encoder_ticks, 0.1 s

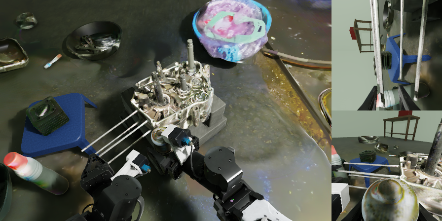R joints 38 64 20 40 -16 -4, 254 67 234, 59 81 -5, 81 -58 4, 66. L joints -39 21 23 -39 -66 52, 200 226 216, 83 51 -24, -17 -18 -97, 34. Camera -15 -7 738, 58 10 -81, 6 -99 -8
2476,2771,2275,2506,1861,2007,66,1603,2289,2312,1609,1295,2638,34

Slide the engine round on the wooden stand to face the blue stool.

2481,2789,2289,2530,1873,1998,64,1597,2250,2272,1718,1265,2736,34
